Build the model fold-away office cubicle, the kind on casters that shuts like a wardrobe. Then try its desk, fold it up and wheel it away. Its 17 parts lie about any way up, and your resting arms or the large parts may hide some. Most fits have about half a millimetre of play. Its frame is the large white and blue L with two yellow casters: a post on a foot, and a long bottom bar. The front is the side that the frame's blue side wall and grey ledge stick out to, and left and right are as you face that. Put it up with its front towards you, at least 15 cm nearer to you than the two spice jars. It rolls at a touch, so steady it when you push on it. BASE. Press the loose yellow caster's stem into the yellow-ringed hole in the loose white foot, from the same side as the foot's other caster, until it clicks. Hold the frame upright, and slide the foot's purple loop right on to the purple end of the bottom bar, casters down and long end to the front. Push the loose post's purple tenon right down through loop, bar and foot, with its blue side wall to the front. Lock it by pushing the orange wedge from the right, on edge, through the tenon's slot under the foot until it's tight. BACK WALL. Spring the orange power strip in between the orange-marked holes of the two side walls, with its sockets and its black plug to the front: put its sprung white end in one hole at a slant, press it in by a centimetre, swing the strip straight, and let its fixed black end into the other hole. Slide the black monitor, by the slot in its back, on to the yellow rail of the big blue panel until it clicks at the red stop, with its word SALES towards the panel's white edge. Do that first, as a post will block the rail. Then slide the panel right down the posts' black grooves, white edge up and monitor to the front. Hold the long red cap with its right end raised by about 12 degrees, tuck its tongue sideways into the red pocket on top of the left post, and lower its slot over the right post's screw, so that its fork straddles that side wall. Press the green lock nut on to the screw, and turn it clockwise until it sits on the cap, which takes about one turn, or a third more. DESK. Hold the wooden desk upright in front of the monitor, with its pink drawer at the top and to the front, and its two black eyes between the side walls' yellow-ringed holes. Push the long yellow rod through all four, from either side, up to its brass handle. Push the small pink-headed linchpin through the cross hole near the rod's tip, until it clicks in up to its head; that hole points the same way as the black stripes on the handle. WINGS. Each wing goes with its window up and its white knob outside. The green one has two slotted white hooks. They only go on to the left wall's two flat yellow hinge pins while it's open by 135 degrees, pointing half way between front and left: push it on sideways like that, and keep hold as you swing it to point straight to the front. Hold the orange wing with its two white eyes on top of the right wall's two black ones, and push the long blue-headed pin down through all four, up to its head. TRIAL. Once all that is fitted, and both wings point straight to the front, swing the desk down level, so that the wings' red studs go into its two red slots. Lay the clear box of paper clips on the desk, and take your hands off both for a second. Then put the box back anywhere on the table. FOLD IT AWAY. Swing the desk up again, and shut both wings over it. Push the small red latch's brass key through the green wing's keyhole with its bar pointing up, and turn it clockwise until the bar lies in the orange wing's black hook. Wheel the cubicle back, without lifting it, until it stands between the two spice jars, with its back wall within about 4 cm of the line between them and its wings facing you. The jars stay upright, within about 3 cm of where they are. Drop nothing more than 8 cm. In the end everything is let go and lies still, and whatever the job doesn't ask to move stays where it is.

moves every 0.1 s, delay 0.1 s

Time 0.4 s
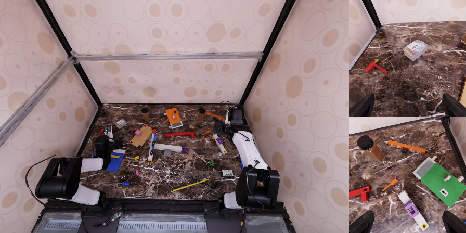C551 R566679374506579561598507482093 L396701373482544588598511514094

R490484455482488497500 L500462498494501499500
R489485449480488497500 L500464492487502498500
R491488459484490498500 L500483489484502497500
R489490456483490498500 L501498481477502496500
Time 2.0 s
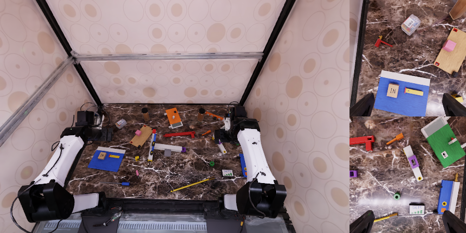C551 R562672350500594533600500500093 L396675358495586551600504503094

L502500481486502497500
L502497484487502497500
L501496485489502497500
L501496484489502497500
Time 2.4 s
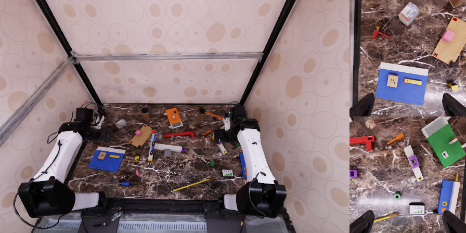C551 R562672350500594533600500500093 L397674355497591542600503501094

L501496484489502497500
L501497487490502498500
L502499489493501498500
L501501491495501498500
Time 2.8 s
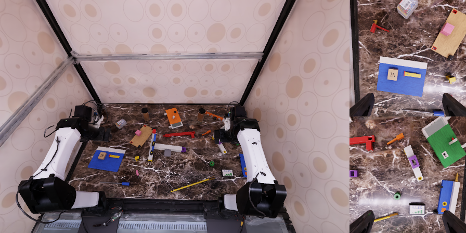C551 R562672350500594533600500500093 L397672352498593536600502500094

L501501493496501498500
L501500495497501498500
L501500495497501499500
L501499497
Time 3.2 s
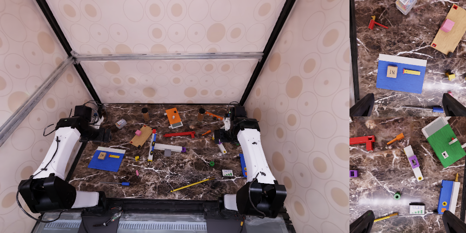C551 R562672350500594533600500500093 L397673351499594534600501499094

hold
hold
hold
hold
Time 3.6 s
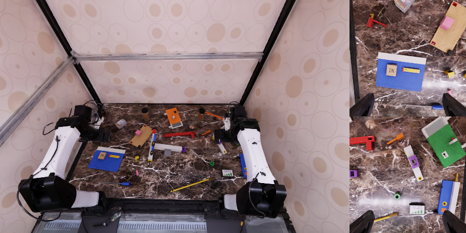C551 R562672350500594533600500500093 L397673351500595532600500499094

hold
hold
L503507498504506497460
L507514496507513495460
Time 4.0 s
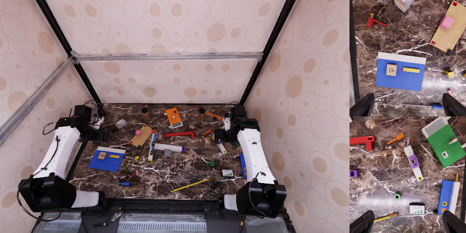C551 R562672350500594533600500500093 L397673351501594533600500498075

L510520493509519493460
L514519495512523492471
L515517499515525492481
L517517500516526492494
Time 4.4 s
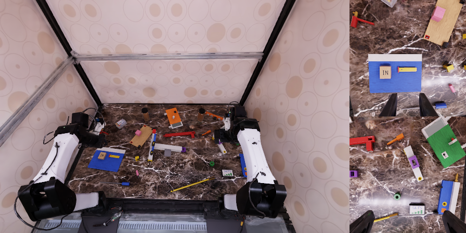C551 R562672351500594533600500500093 L399681346514592536598492481027

L518517500516526492500
L518516500516526492500
L518515499517527492500
L518515498517527491500
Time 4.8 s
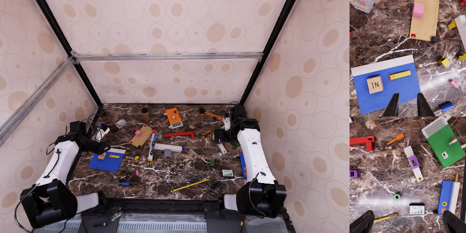C551 R562672351500594533600500500093 L403688344531586540590487459026

L518515497517527491500
L519516496517527491500
L520518495516527491500
L520519494516527490500
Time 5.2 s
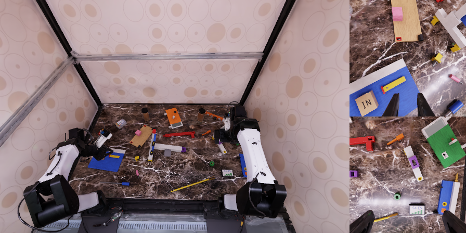C551 R562672351500594533600500500093 L406694343547578541577486438026

L520518493516527490500
L519518492516526489500
L520518490516526489500
L520517489516525489500
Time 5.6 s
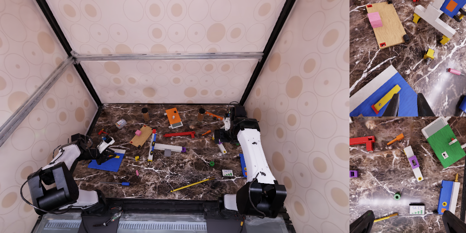C551 R562672351500594533600500500093 L409701341563569535558488420026

L521517488517525488500
L520514487516523488500
L518509488512517490500
L518505489509513492500
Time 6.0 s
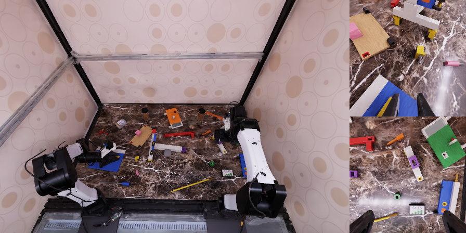C551 R562672351500594533600500500093 L412708339575560528538496407026

L518502491506509493500
L519504491503507492500
L519505490501506492500
L518505491501505493500
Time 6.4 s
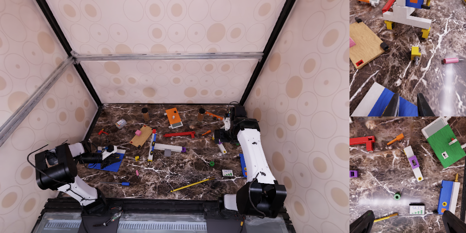C551 R562672351500594533600500500093 L414709339579556526531501405026

L517505492501505493500
L517505492501505493500
L515504492500504494500
L513501492499502495500
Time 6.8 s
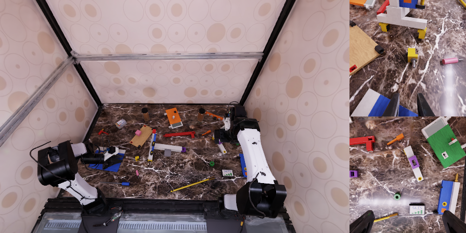C551 R562672351500594533600500500093 L417711339581554524526503404026

L511499492499501495500
L511498492498501495500
L511498492498501495500
L510498492498501495500
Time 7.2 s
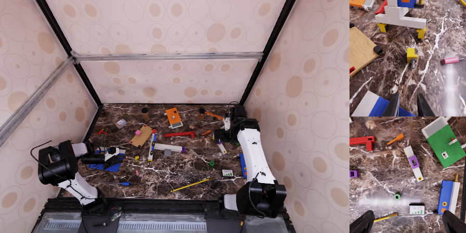C551 R562672351500594533600500500093 L417711339581553524526504403026

L508498493498500495500
L505498496498500497500
L503498497
L502499498
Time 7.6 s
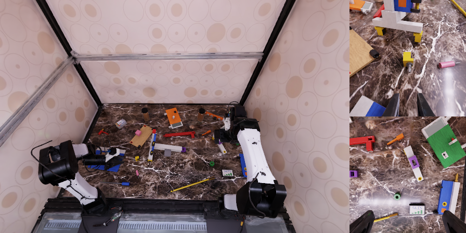C551 R562672351500594533600500500093 L419711338583551523525502403026

L501500498
hold
hold
hold
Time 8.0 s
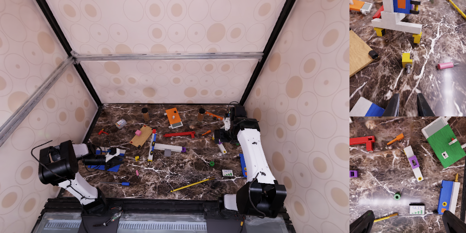C551 R562672351500594533600500500093 L419711337583551523525501403026

hold
hold
L510506503
L518511505
L519512507
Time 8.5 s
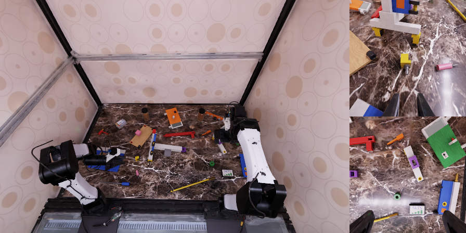C551 R562672351500594533600500500093 L423712336584551519523498403026

L514510513503498500500
L509507517505497500500
L509506517505497500500
L507506515505497500500
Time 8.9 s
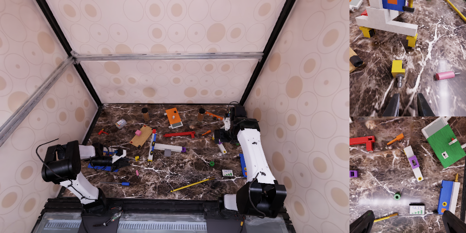C551 R562672351500594533600500500093 L428716337584551518523497403026

L504504513505498500500
L503503512504498501500
L504503511504498501500
L506504510504499500500
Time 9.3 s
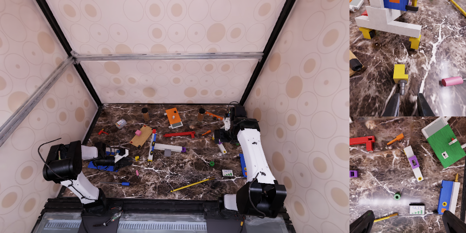C551 R562672351500594533600500500093 L430717338584551519524497403026

L505505510504498500500
L503503511504498501500
L501502510504499501500
L499500509504499501500
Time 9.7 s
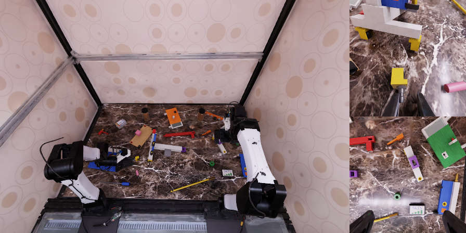C551 R562672351500594533600500500093 L433718338584550520524497403026

L497500509504499501500
L497500508504499501500
L498500508504499501500
L498500507504499501500
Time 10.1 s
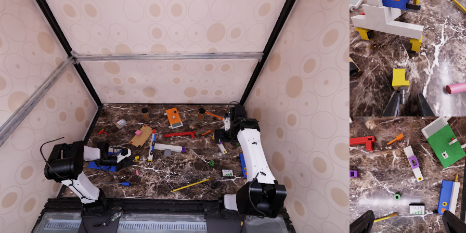C551 R562672351500594533600500500093 L432718339584550521525498403026

L498500505
L499500503
hold
hold
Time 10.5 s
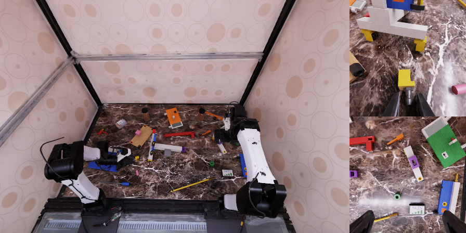C551 R562672351500594533600500500093 L432718341584550523525501403026

L499500499500500500474
L499500499499500500474
L500500498499500500491
L501500498499501500494
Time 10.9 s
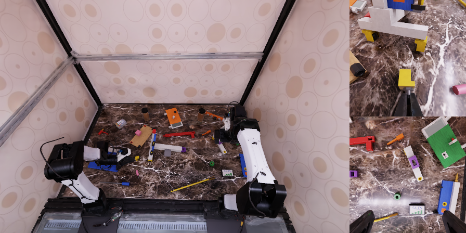C551 R562672351500594533600500500093 L432718341584550523525501403007

L500500498499500500494
L500500499499500500494
hold
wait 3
L500493500
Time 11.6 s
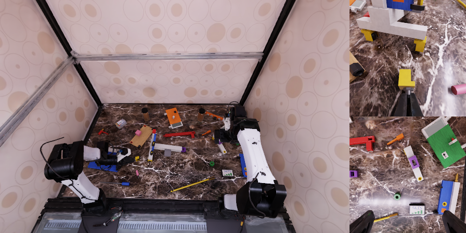C551 R562672351500594533600500500093 L432718340584550522525500403007

L500485500
L499478501
L498472504
L499479504
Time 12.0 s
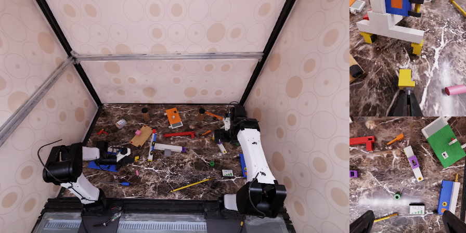C551 R562672351500594533600500500093 L432714340584550521525499403007

L499488502
L500495501
L499496503
L499496504503500501494
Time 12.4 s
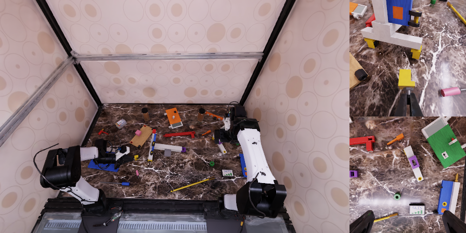C551 R562672351500594533600500500093 L432712339584550521525497403007

L499496505503500501494
L499496505504500501494
L499497504503500501494
L499498503
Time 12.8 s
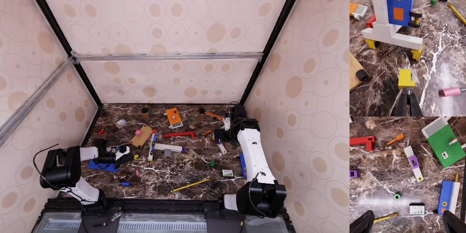C551 R562672351500594533600500500093 L432711340584550521525499403007

L499499503
L499500502
hold
hold
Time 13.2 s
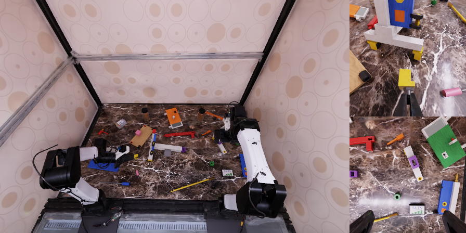C551 R562672351500594533600500500093 L432711340584550522525500403007

hold
R493499503501503504460 L504494513498500499494
R486497506501506508460 L507488526496500498494
R480496509502509511477 L510482536493500497494
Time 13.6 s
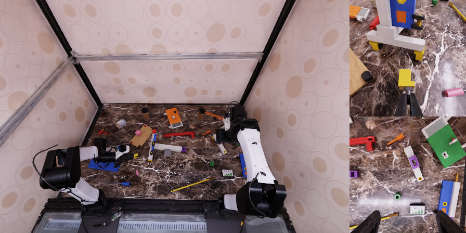C551 R560672351499594533600502499055 L432708345584550523525503403007

R483496509502508510500 L510490524490499497494
R482496509502510511500 L513492519486499496494
R481495510502511512500 L516492518484499496494
R478494512503512514500 L519488527484499496494
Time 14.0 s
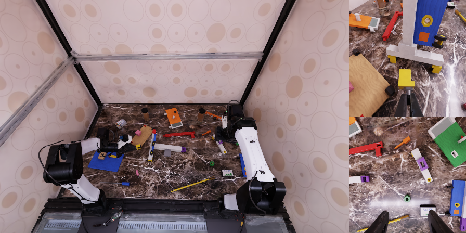C551 R555671353493594534599511491053 L436702355585549521524499403007

R483494510503509511500 L514492519487498496494
R482494511503510512500 L516492517486498496494
R479493512503511513500 L519492517484498496494
R476493514503512514500 L524488524484499496494
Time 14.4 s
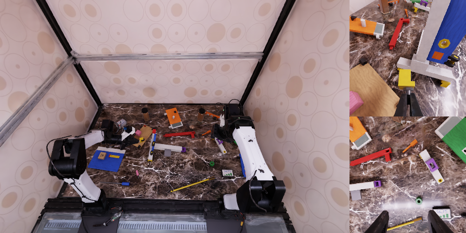C551 R549670355487592537596521483053 L440697364586549518525491404007

R475493514503512515500 L527485525484499496494
R476492515503513515500 L527486523483499496494
R476492515503513516500 L529487521483499496494
R482493512502510512500 L521494513485499497494
